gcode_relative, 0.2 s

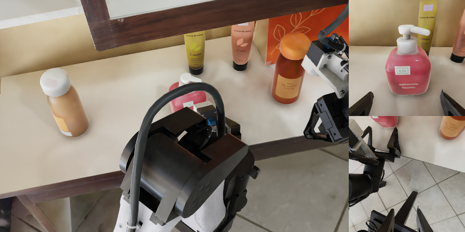R 211 -224 156, 29 35 -89, 23 -93 -29, 27. L 357 -62 30, 99 6 -12, 6 -100 -4, 91. Camera -114 33 759, 56 -7 -82, -22 -97 -7

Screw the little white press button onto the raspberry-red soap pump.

T1 G91 G1 X0.0 Y0.0 Z0.0 A0.0 B0.0 C0.0 S26.6
T2 G91 G1 X-5.5 Y-0.5 Z0.2 A0.0 B0.0 C0.0 S91.8
